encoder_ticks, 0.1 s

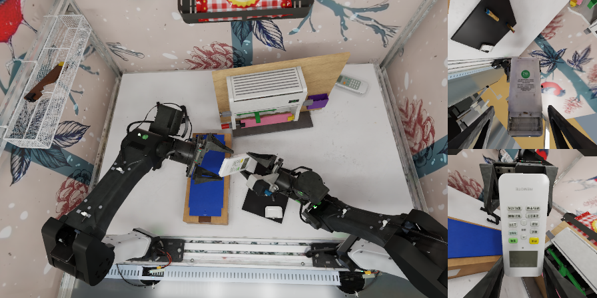R joints 46 80 19 60 -15 -40, 238 -1 190, 50 87 0, 67 -38 64, 54. L joints -20 81 66 -53 68 -72, 215 61 240, -17 -92 -36, 68 -38 63, 81. Camera 0 5 853, 39 8 -92, 3 -100 -8
2567,2955,2269,2732,1882,1592,54,1823,2973,2804,1446,2816,1234,81

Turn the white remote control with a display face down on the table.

2567,2955,2269,2732,1882,1592,13,1803,2968,2784,1536,2787,1165,81
